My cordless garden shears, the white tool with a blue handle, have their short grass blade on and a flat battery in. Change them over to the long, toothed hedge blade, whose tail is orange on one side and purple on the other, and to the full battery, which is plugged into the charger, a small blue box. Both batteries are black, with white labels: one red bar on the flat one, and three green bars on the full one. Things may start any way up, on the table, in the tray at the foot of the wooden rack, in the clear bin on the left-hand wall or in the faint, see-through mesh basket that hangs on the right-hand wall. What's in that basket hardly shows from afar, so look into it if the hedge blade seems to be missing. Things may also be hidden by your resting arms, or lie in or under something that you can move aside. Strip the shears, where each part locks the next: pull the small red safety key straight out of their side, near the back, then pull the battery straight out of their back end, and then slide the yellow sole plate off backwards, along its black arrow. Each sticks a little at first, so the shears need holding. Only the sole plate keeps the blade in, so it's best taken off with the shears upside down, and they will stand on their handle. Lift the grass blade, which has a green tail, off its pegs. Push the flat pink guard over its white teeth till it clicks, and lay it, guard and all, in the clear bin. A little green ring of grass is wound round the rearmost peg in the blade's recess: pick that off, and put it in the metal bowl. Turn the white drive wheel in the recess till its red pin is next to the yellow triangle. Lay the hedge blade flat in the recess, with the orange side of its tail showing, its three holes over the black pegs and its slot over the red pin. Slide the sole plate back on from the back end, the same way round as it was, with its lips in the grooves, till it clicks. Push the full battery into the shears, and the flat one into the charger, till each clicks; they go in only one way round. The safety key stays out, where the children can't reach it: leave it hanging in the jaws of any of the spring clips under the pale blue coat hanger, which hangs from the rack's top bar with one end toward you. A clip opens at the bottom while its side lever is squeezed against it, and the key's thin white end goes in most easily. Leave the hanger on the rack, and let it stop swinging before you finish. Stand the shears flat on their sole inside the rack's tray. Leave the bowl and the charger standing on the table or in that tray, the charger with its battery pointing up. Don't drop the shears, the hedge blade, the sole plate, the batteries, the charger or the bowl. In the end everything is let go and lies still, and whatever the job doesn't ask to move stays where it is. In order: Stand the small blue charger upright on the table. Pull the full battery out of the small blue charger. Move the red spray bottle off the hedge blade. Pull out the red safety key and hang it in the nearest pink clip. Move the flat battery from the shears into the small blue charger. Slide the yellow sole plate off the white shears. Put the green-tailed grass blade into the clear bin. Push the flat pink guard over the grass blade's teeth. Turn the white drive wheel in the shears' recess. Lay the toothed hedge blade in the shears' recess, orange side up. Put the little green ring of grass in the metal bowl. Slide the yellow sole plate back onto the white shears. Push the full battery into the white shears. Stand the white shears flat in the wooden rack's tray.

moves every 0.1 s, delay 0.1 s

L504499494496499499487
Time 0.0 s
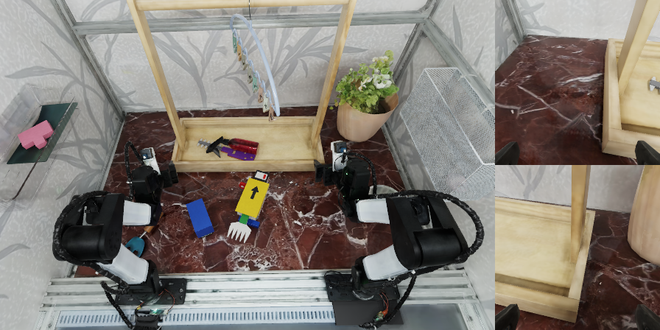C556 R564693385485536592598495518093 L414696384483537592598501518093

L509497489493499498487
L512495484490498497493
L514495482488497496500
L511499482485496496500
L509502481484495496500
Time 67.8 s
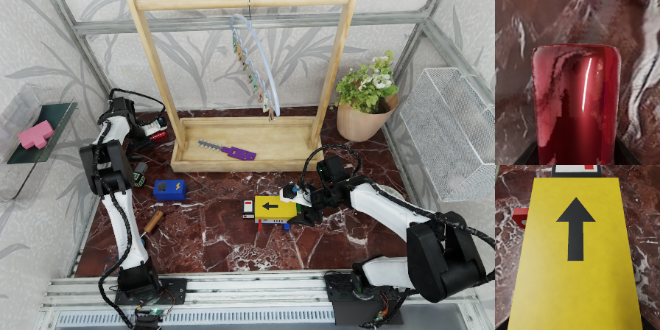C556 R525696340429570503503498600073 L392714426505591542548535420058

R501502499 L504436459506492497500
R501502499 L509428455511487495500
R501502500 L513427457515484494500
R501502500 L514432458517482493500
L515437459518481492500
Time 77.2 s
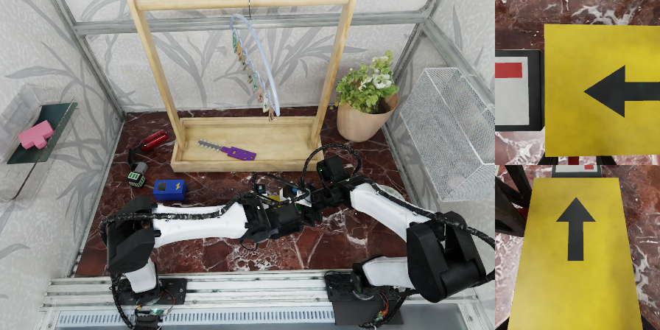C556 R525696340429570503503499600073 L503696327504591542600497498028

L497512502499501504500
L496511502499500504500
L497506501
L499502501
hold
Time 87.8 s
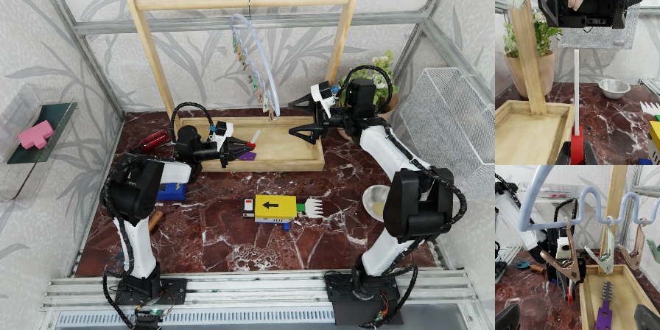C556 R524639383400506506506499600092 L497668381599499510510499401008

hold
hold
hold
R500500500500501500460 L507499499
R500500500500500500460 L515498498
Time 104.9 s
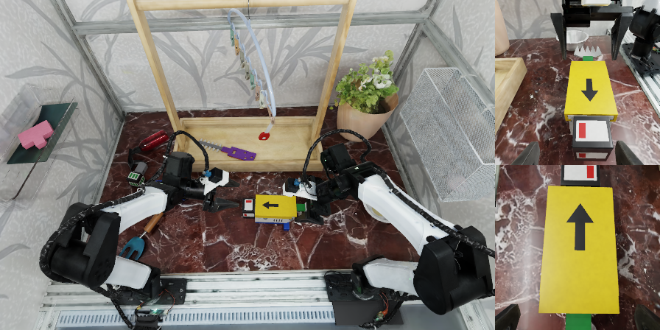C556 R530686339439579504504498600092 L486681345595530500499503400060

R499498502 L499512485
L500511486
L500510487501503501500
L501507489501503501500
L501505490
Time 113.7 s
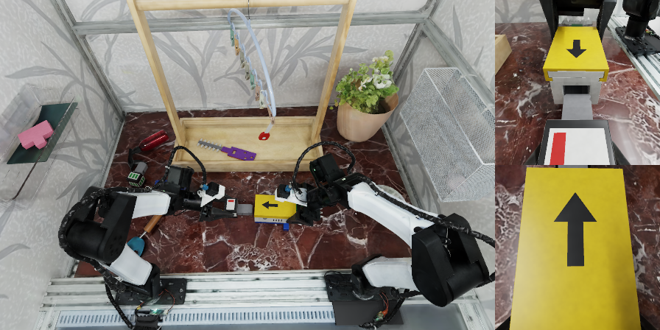C556 R526696340439579507508498600072 L482695342595531496495500400044

L481486502501499511490
L475493500499499519490
L469497501497499525490
L465498502497499530490
L463499499496499532490
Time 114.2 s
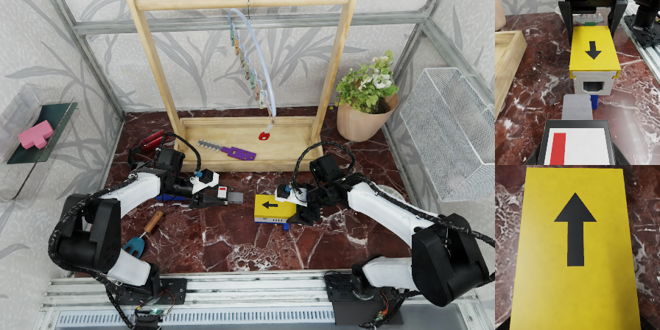C556 R526696340439579507508498600072 L474686349590544500497505400044

L461502495494499533490
L460502495494499534490
L458502496494499534490
L457503498494498534490
L457506498493498534490
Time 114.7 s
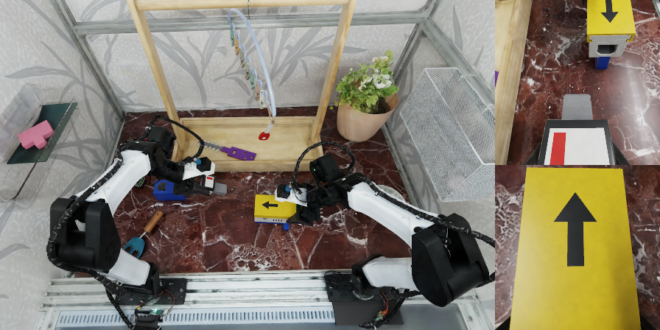C556 R526696340439579507508498600072 L463680354570572504498507400044

L457509498492498534490
L457509499493498534490
L456508500493498535490
L455507501494498535490
L455506501494498535490
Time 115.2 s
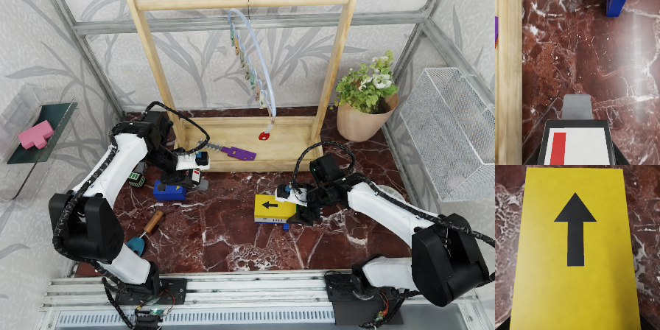C556 R526696340439579507508498600072 L450678358541591505499506400044

L454507501495498535490
L454506501495498535490
L454506502495497536490
L453505504496497536490
L453504505496496536490
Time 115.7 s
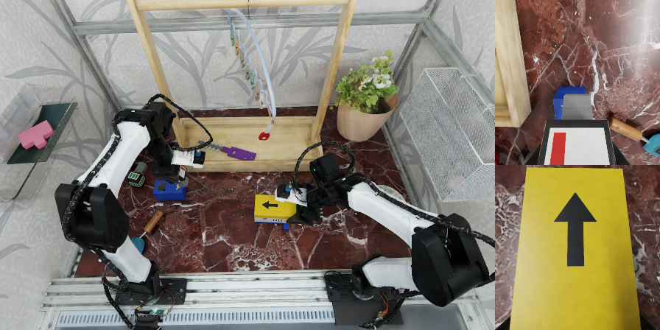C556 R526696340439579507508498600072 L437678363508600504499504400044

L454502504497496535490
L463501502497497528490
L470505499497498523490
L475509498497498519490
L479511498497498517490
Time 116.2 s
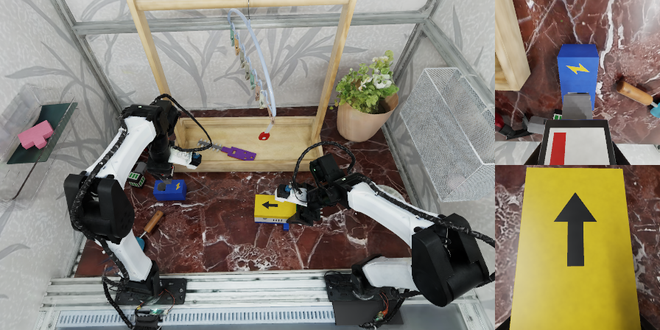C556 R526696340439579507508498600072 L427679366482598503501504400044

L481514497497498516490
L483514497497498514490
L486514496497499512490
L488513496498499511490
L489514495498499510490
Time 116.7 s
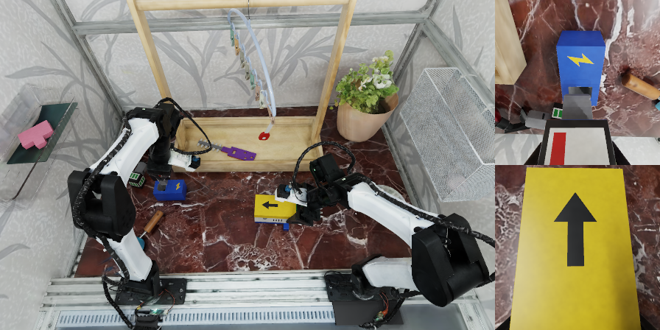C556 R526696340439579507508498600072 L424683367475597503501503400044

L490513495497499509490
L490509496498499509490
L490506496498499509490
L490506495497499509490
L490506493497499509490
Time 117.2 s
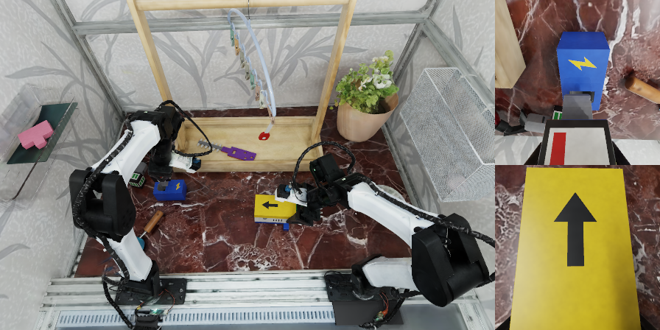C556 R526696340439579507508498600072 L424685367474597504501504400044

L490506493497499509490
L490505493497499509490
L491504495497499508490
L492501496498499506490
L494500496498499504490
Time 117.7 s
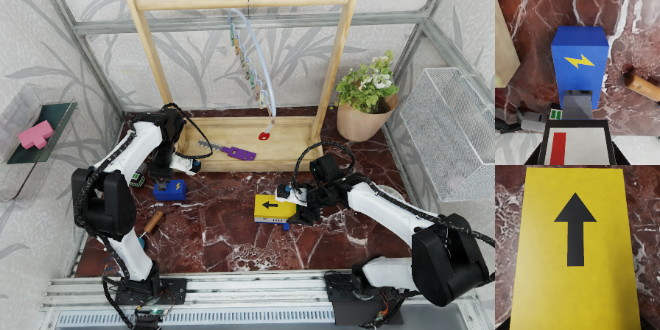C556 R526696340439579507508498600072 L423686367469595502502503400044

L496499496
L498499497
L499500498
hold
hold
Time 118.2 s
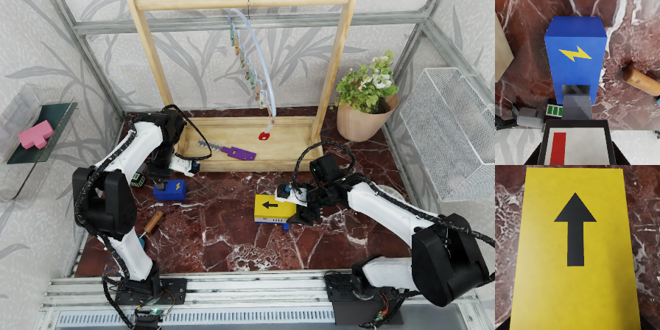C556 R526696340439579507508498600072 L422686366466594501503501400044

hold
L500502501
L499503501
L499505502
L500506503499500499490
L501505504
L501503504
L501501504
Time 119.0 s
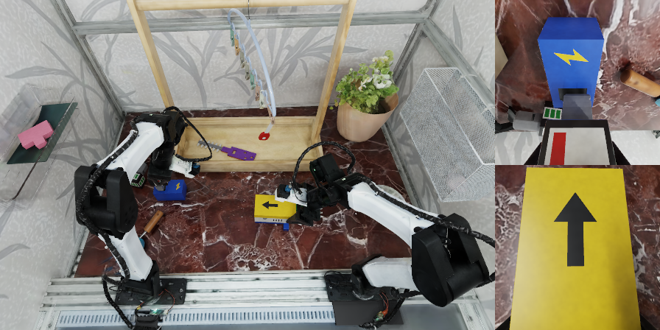C556 R526696340439579507508498600072 L422688365466594498503499400044

L501499504
L501499504
L501499504
L500499503
L500499503
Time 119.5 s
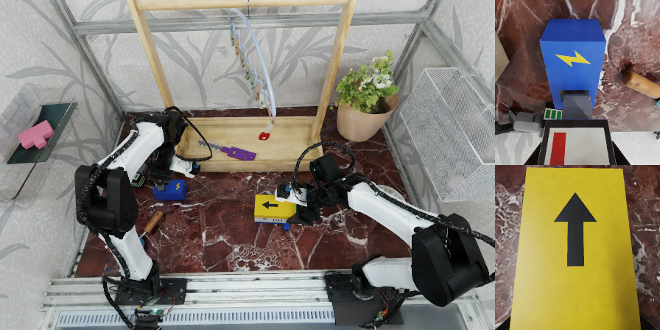C556 R526696340439579507508498600072 L422688366466594499503500400044

L500499502
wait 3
L500500501
L500501501
L500502501
L500503501
L500503500
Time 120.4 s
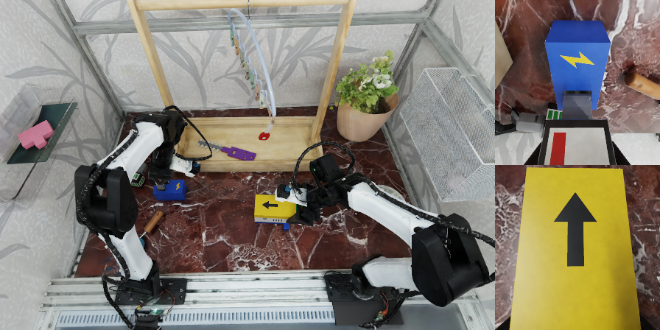C556 R526696340439579507508498600072 L422688366467594500502501400044

L500503499
L500503499
L500503498
L501505498499501500490
L502506498
L502507497
L502507496
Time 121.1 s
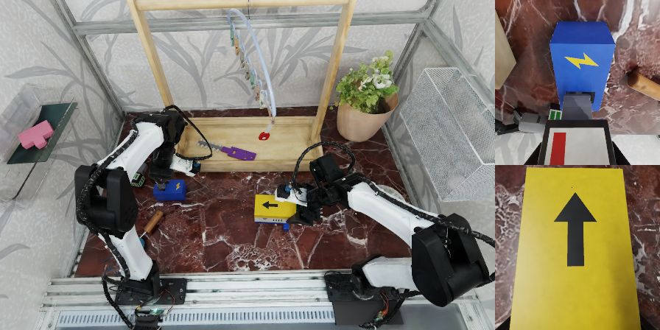C556 R526696340439579507508498600072 L422689367467595501502502400044

L502506496
L502505497
L502504497
L502504497
L502503498
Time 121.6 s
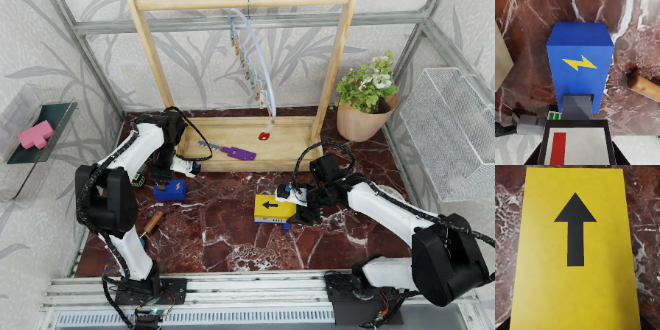C556 R526696340439579507508498600072 L422690367467594500502501400044

L501502499
L501501499
hold
L500508499499500499490
L499515499
L500522499499499498490
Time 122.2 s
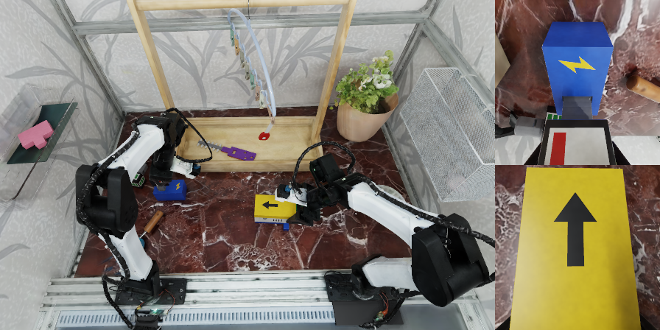C556 R526696340439579507508498600072 L422691366467594500502501400044

L502523500
L502520501
L502517501499500498490
L502513501
L502512501
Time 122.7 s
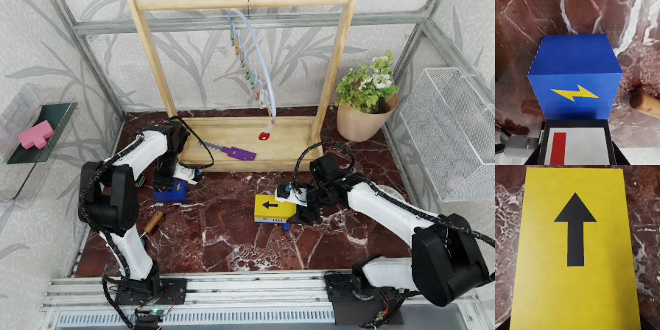C556 R526696340439579507508498600072 L422698365467595499502499400044

L502514501
L503513501
L502509501
L502507501
L501504502
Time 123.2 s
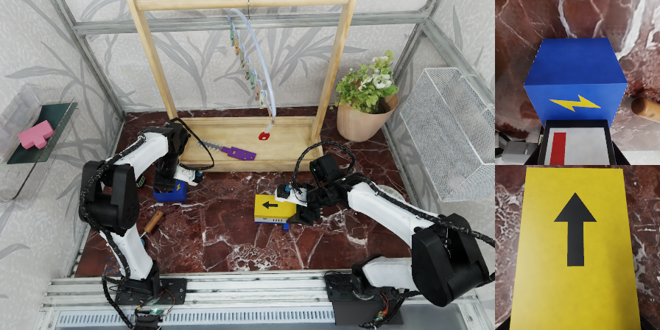C556 R526696340439579507508498600072 L422700365467595499502499400044

L499501504501500500490
L499501504
L499501503
L499501503
L499501504
L499501503
L499501503
L499501503
L499501503
L499501503
L499501503
L499501503
L499501503
L500501503
L500501503501499499540
L499501502501499500540
L499500501501499500540
L501497496499500500511
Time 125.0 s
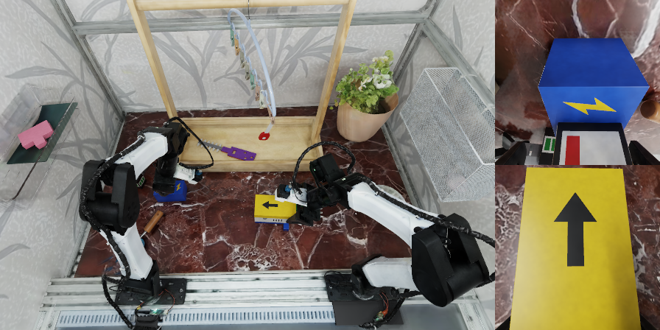C556 R526696340439579507508498600072 L422701368468595501502502400083

L502497493498501500506
L501497493
L501497493
L501497494
L501497495
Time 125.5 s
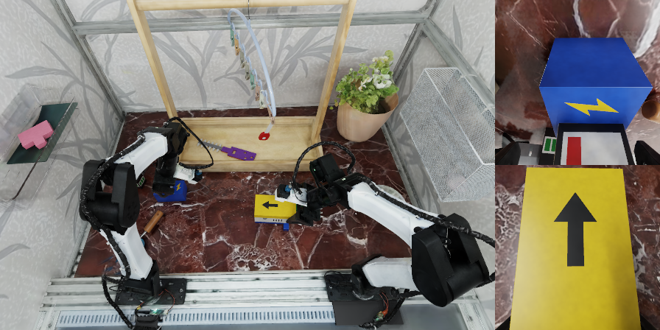C556 R526696340439579507508498600072 L421701367468595500503501400091

L501497497
L501497498
L509479499
L517461499501501498500
L530453496501501491500
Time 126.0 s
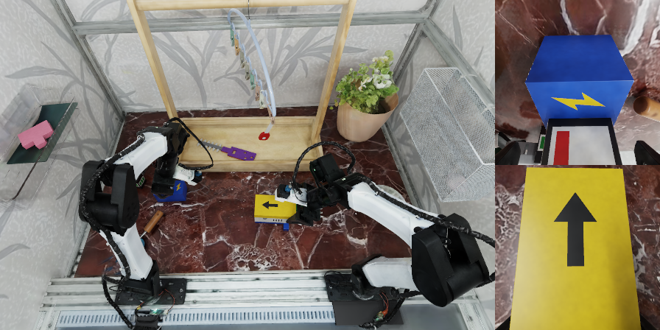C556 R526696340439579507508498600072 L422699366467595498501499400091

L539453491501499484500
L542466482499499478500
L545478479497499475500
L534489484497498481500
L537492487497498479500
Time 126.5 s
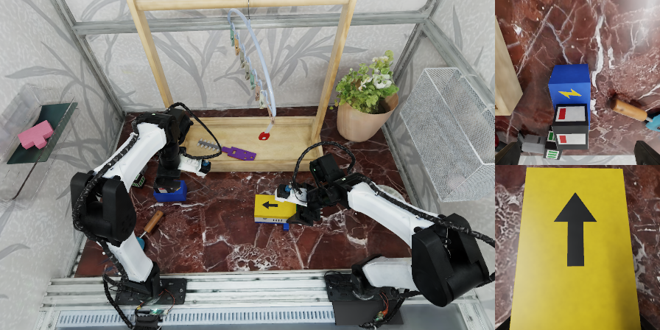C556 R526696340439579507508498600072 L436684362487599501498501400091

L542493488498499477500
L548493487499499473500
L552494485499499471500
L554496487500499469500
L556497490500499468500
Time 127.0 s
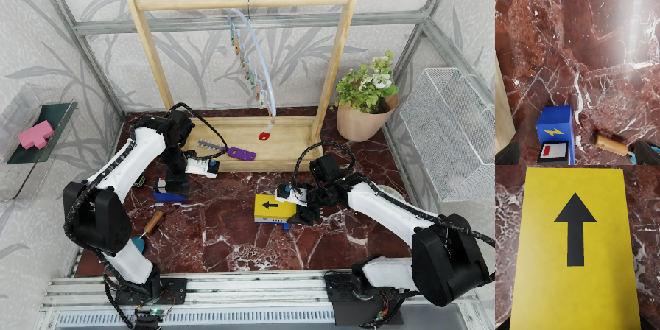C556 R526696340439579507508498600072 L450682355514599498497498400091

L557497491501499468500
L558496493501499467500
L558495494502500467500
L558493496502499466500
L558491496502499466500
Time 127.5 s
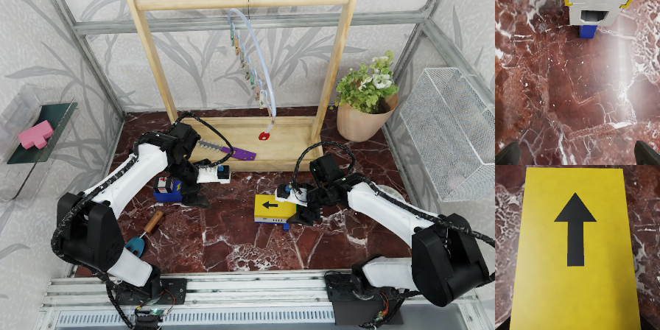C556 R526696340439579507508498600072 L467683347546589495495497400091

L558489497502499466500
L544488503503499474500
L542486504503499475500
L539486504503500476500
L538488501502500476500
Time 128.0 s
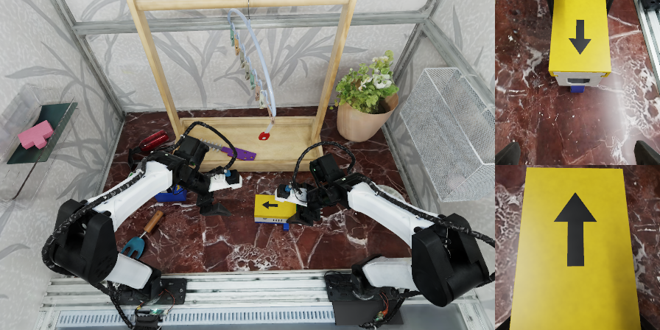C556 R526696340439579507508498600072 L482684342569572495495498400091

L530487503502500481500
L527485506503500483500
L525484506504500484500
L523487503503500485500
L520488502502500486500
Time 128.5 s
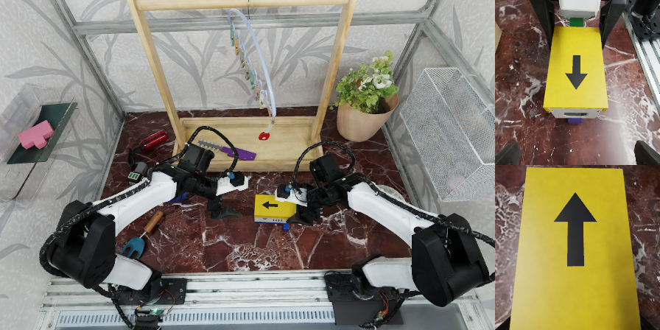C556 R526696340439579507508498600072 L490684341580560495495498400091

L519487504503500487500
L518487504503501487500
L518487503503501488500
L517488503503501488500
L514488503503501490500
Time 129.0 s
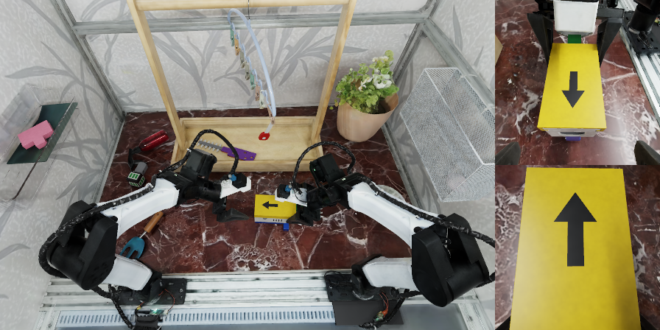C556 R526696340439579507508498600072 L494684340585553495495499400091

L511489504503501492500
L509489505503501493500
L507490504502501494500
L507491503502501495500
L506492503502501495500
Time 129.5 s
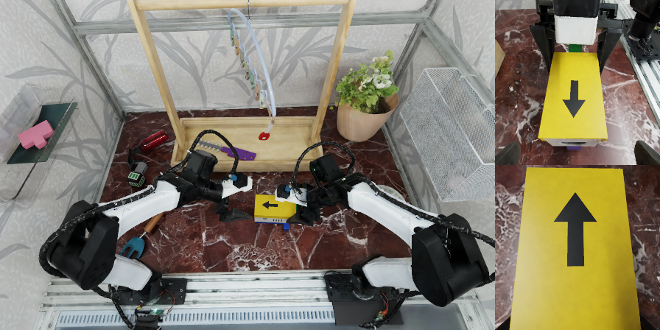C556 R526696340439579507508498600072 L496683340587549496495500400091

L505493503502501496500
L504496502501501497500
L502499501
hold
L500502501
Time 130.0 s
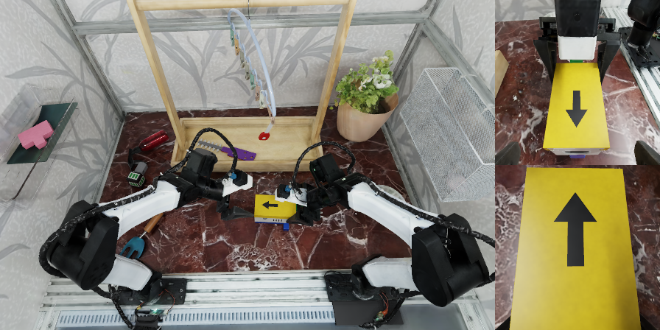C556 R526696340439579507508498600072 L498680341589546496494502400091

L500503501
L500503501
L500502501
hold
hold
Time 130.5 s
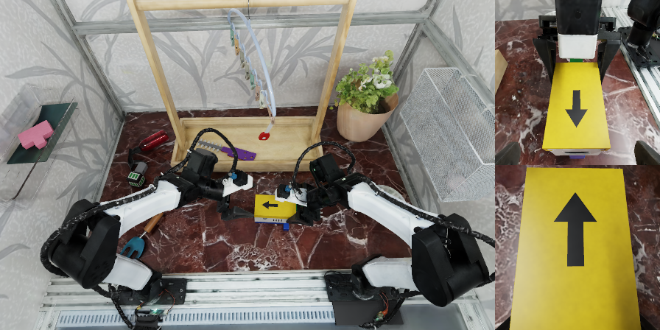C556 R526696340439579507508498600072 L498681341589546495494501400091

hold
L506508500
L511514500
L513516500
L511516502
L509513504502497501500
L509511505503497501500
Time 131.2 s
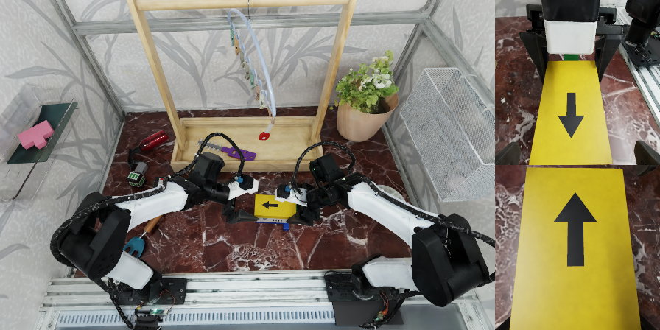C556 R526696340439579507508498600072 L502686339589546492492499400091

L507511504502497501500
L505510504502497501500
L504510504502497501500
L505509504
L505510504
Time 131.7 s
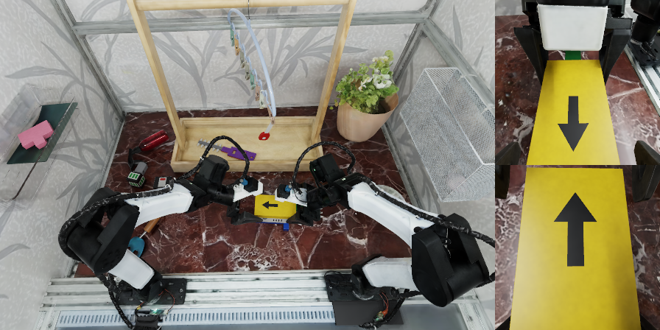C556 R526696340439579507508498600072 L505688340589546493492500400091

L504509503
L502507503
L500504503
L499503503
L499504502
